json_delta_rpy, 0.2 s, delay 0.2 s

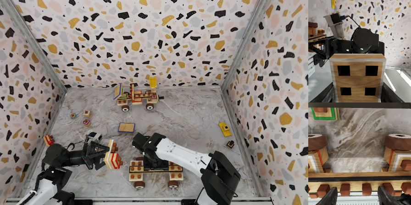R 154 -93 90, -1 0 -100, 1 -100 0, 63. L 157 96 249, 10 -100 2, 16 4 99, 63. Camera -118 -107 907, 63 2 -77, 0 -100 -3

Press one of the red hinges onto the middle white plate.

{"right": {"position": {"x": 0.0, "y": 0.3, "z": 0.5}, "rotation": {"roll": -0.2, "pitch": 0.0, "yaw": -0.1}, "grip": 0.57}, "left": {"grip": 0.24}}
